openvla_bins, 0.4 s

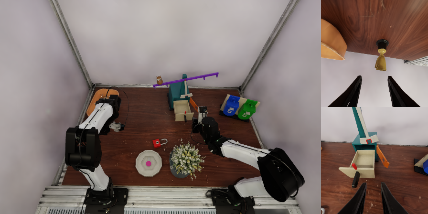R 204 66 922, -14 -44 89, 99 -8 11, 29. L -338 118 874, -63 47 61, 10 84 -54, 56. Camera 894, 2 -62 -79

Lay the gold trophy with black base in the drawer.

128 128 128 128 128 128 82 128 129 128 127 128 128 154
